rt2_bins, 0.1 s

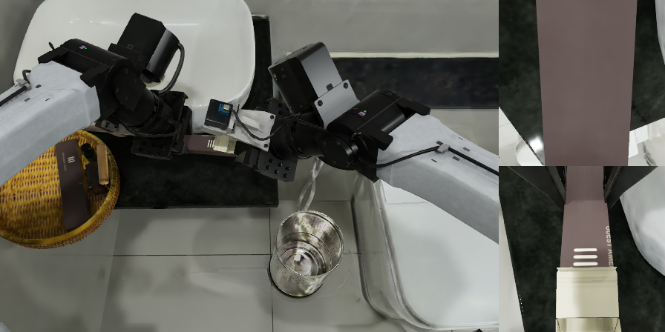R 322 -2 183, 33 57 -75, 94 -21 25, 40. L 358 100 142, 21 -31 -93, 94 -21 28, 27. Camera 0 -2 701, 49 -1 -87, 0 -100 1

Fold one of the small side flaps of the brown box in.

0 128 128 128 128 128 128 145 128 128 128 128 128 128 189
